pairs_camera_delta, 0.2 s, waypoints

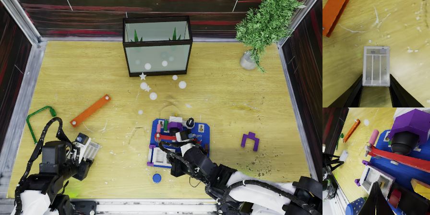R 30 175 813, -64 -14 76, 77 -6 64, 0. L -280 189 837, 19 -7 98, 92 36 -15, 48. Camera 857, 1 -42 -91

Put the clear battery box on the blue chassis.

R: position x=+16 y=+20 z=+15 rotation rx=-3.7 ry=+4.4 rz=-1.9 | L: position x=+10 y=-12 z=-27 rotation rx=-1.0 ry=+2.3 rz=+7.5 grip=-11
